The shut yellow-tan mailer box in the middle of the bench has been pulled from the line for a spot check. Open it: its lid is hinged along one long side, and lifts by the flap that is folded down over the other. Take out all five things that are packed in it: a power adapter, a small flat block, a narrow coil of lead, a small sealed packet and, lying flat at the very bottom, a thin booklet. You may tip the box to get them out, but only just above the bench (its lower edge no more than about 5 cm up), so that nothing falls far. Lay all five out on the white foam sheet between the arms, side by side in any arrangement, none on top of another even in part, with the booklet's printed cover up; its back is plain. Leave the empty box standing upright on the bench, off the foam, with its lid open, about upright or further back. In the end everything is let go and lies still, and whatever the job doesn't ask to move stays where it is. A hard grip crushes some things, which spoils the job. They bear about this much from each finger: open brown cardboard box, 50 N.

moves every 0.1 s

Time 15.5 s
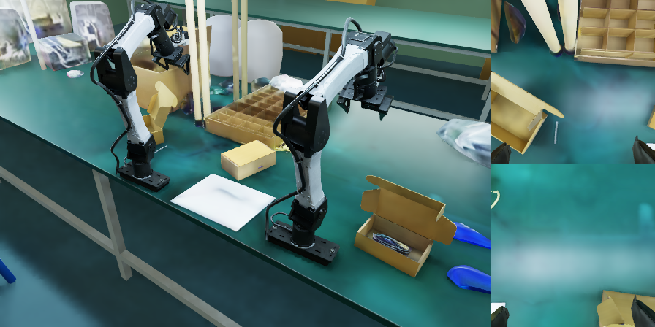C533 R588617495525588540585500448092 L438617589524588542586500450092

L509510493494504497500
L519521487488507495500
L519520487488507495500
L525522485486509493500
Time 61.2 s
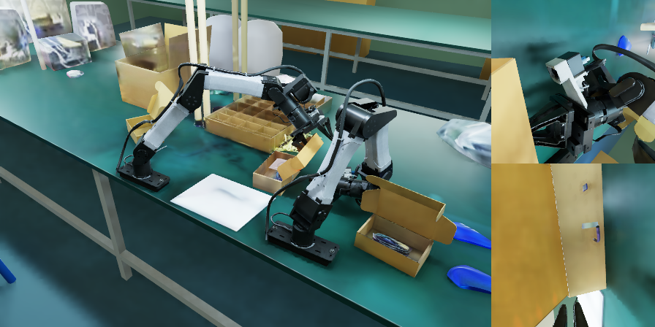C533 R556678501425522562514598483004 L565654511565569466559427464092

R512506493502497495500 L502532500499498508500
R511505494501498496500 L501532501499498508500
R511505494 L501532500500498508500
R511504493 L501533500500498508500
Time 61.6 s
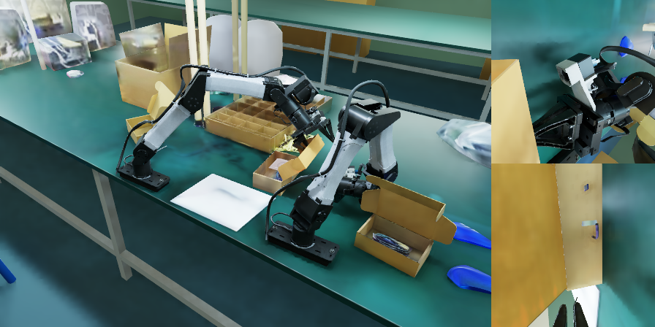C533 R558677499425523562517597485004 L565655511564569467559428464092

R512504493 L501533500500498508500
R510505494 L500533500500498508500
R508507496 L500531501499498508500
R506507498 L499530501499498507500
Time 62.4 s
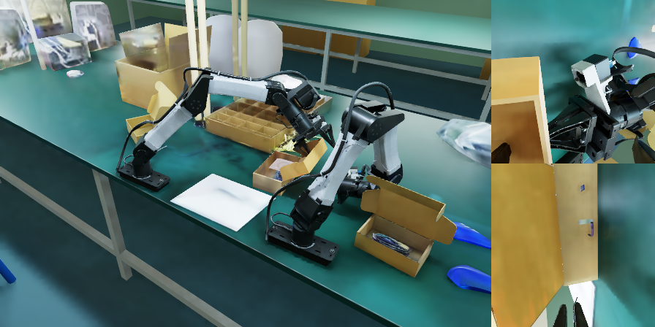C533 R560678498424523561518597485004 L566661511561572467563431464092

R503503499 L499516500499499504500
R502501499 L499505500
hold
hold
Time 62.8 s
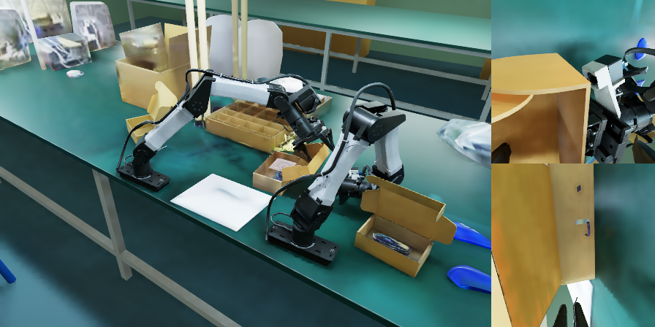C533 R561678498424524561518597484004 L566663511560573467565432466092

hold
hold
R512485492497500495540 L486484508
R525471483494499490540 L472469515
R526466484494499484537 L463461520502500501500
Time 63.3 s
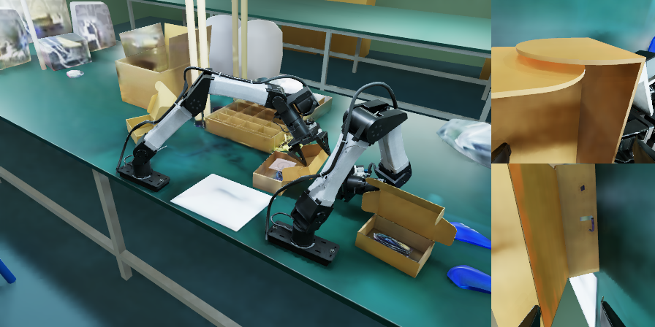C533 R566673495426528561521596481048 L560665511555577468569437466092

R518469489494498480519 L465448526503500498500
R507474492492498483509 L468451527504501496500
R502476495491500485500 L466468527505501500500
R500477499492501486500 L462483526506502504500
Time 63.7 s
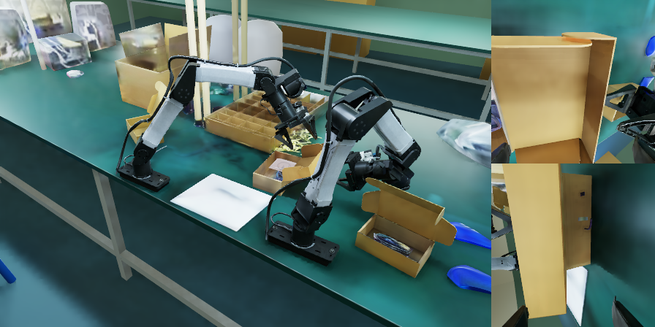C533 R569664493432545558540589477062 L549654518552580470572440465092

R499477501492501486500 L462490527507502505500
R498478504492501485500 L462489529508501505500
R498478505493502484500 L461487530509501504500
R498478505493502485500 L462486530509501504500
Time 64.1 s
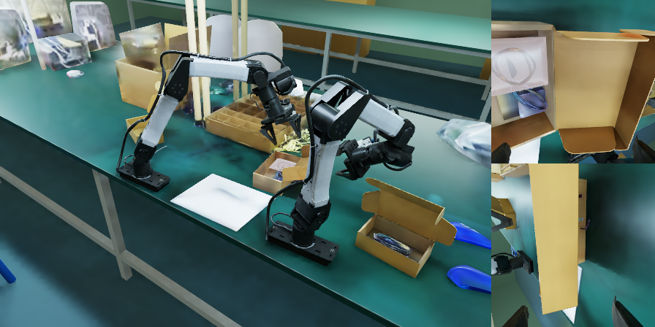C533 R569657493440559554554580472062 L536655525542587474578451461092

R497478506493503485500 L462487530510501504500
R496479507493503485500 L461489530510501505500
R495479507493503485500 L461490530510502505500
R493481509492503485500 L461490531509502505500
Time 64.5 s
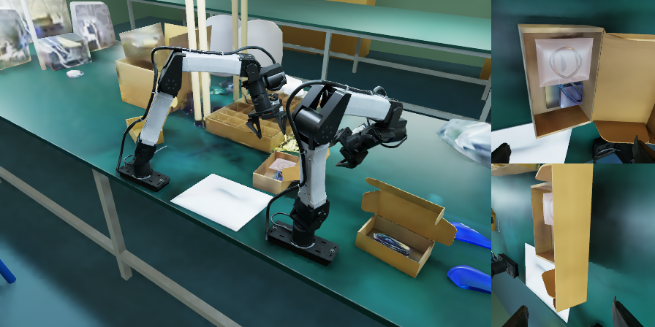C533 R567651495451572549566568467062 L523655533532593480583462458092

R491483510492503485500 L461491531509502505500
R489484510492504485500 L460492530509501506500
R486486513491505486500 L460493529510501506500
R483489515490506486500 L459493530510501506500
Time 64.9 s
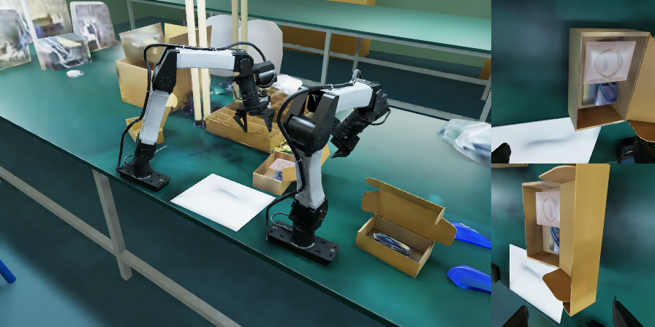C533 R562648499461583541576554464062 L511655541522597487586474456092

R481491516490507486500 L459493530510502506500
R479493518489508487500 L459493530510502507500
R477495520490509486500 L459494529510502507500
R477496522490509486500 L459495529510502507500
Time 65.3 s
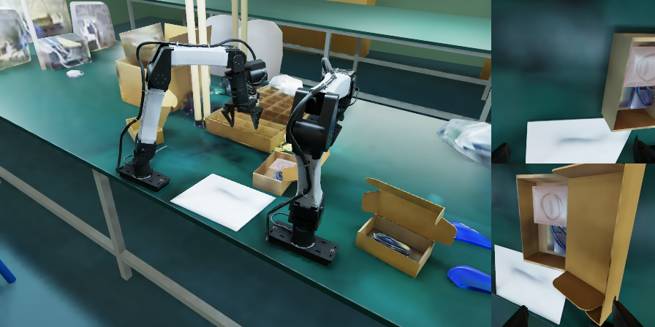C533 R552647505473591530584538461062 L499655549512599494588486454092

R478502522490510486500 L457495530510502508500
R478506524490510486500 L457495530510502508500
R478508524491510486500 L457495529510502508500
R479512525494509486500 L470494520508502505500
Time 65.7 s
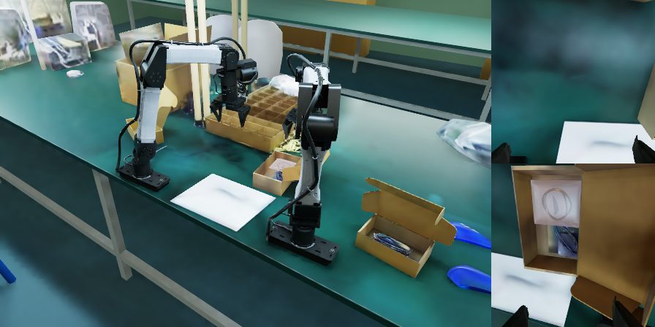C533 R541650512485597517588521457062 L487655557502600501588499453092

R480516524496509487500 L482494512505502502500
R482517522498508488500 L490494506503501500500
R488511517500507491500 L491495504
R491508516501506492500 L492495504
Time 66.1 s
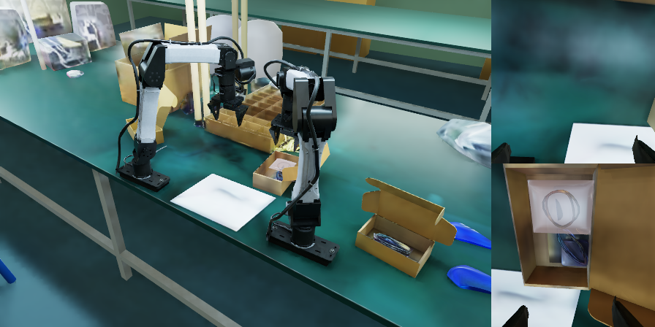C533 R534657517496599511588509453062 L485655558501600503588501452092

R491506516502505493500 L492495504
R489506516502504494500 L494495503
R490506513502504495500 L497497502
R492503512503504495500
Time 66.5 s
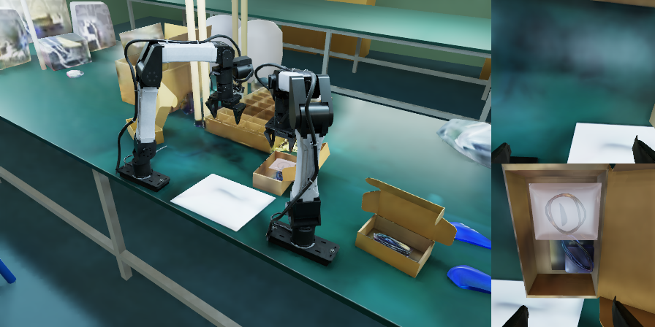C533 R531661519501600508588503452062 L484653559502600505588501452092

R493502511504503496500
R493501511504503497500
R493501511503503497500
R493502511503502497500
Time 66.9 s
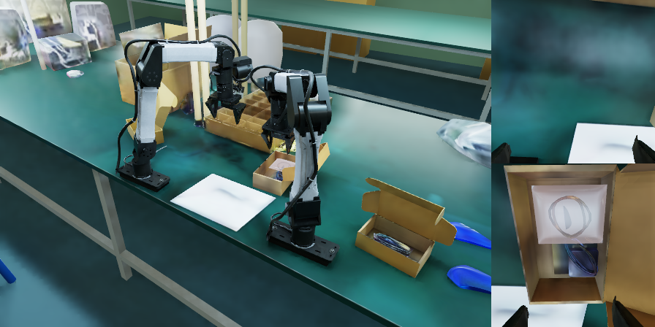C533 R530663521504600508588500452062 L483653559502600505588501452092

R493501510503502497500
R495499509504502498500
R496497508504502498500
R497496507504502498500
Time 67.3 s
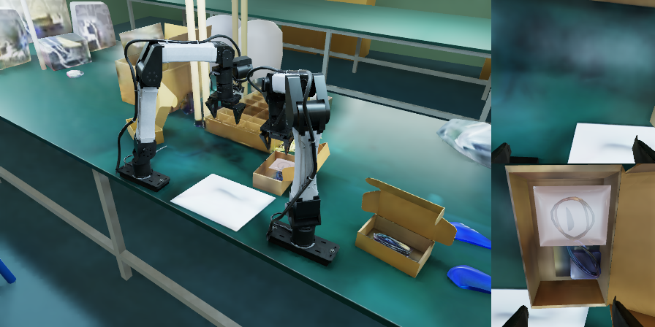C533 R529664521505600507587499452062 L483653559502600505588501452092

R497496507504502499500
R497496507504502499500
R497496506504502499500
R498497505503501499500
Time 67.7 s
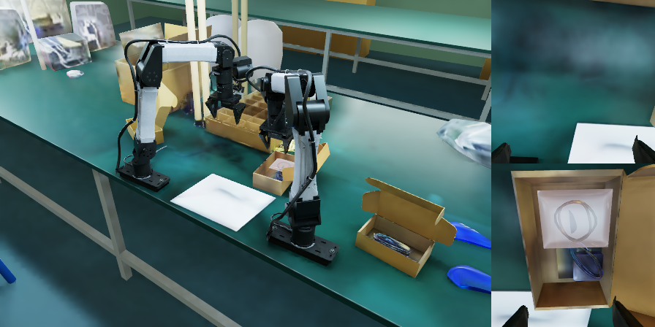C533 R528663522506599509587499451062 L483653559502600505588501452092

R499498503
R500498502
hold
hold
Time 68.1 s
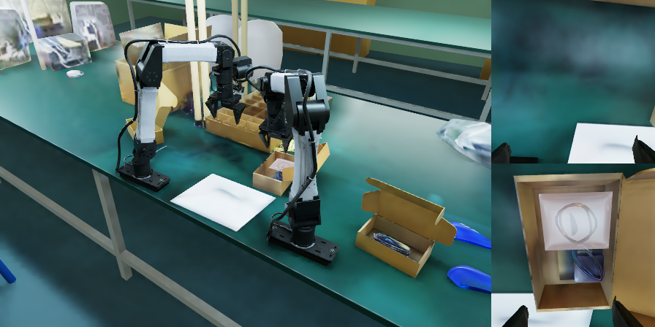C533 R528663523507599510587499450062 L483653559502600505588501452092

hold
R500501502499492500523
R501504503498485500523
R502506503496478499510
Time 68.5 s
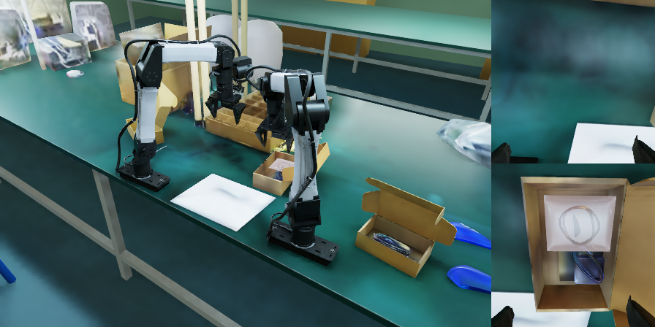C533 R528663524507599510590498456084 L483653559502600505588501452092

R502509502495475499500
R502509503494473500500
R502509503494472500500
R503509503494472501500
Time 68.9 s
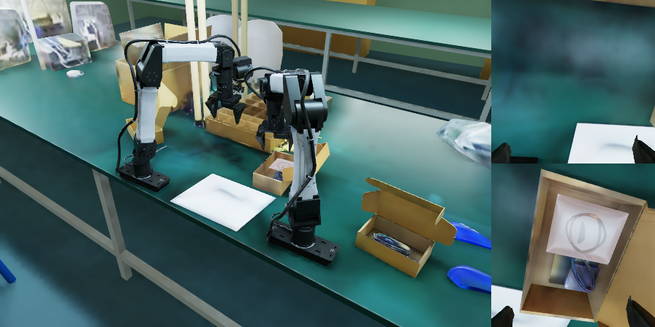C533 R528665525507599508598495480084 L483653559502600505588501452092

R502509501494472501500
R502509502494472501500
R502509502494472502500
R502509502493472502500
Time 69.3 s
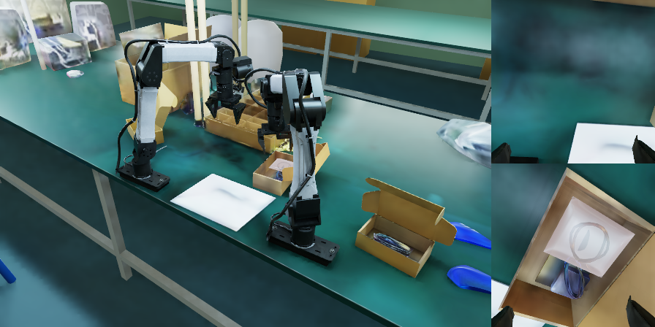C533 R529667526507600505600492503084 L483653559502600505588501452092

R502509501493472502500
R502509500493472502500
R502509499493472502500
R502509499493472502500
